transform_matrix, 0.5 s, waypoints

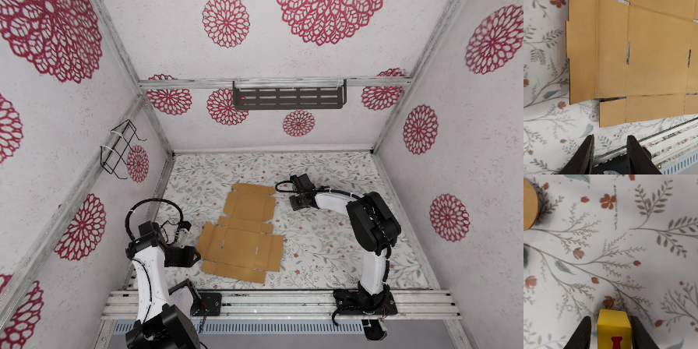R 411 -106 21, 46 16 -88, 33 -94 1, 36. L 137 301 99, 25 -37 -90, -16 -93 33, 32. Camera -126 41 891, 63 1 -78, -1 -100 -2
right matrix: 0.825 0.333 0.456 0.411 0.294 -0.943 0.156 -0.106 0.482 0.005 -0.876 0.021; gripper: 0.036
left matrix: 0.955 -0.161 0.248 0.137 -0.062 -0.929 -0.366 0.301 0.289 0.334 -0.897 0.099; gripper: 0.032

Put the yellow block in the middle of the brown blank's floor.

right matrix: 0.829 0.323 0.456 0.408 0.285 -0.946 0.151 -0.109 0.481 0.005 -0.877 0.016; gripper: 0.019
left matrix: 0.956 -0.160 0.247 0.137 -0.061 -0.929 -0.366 0.301 0.288 0.335 -0.897 0.099
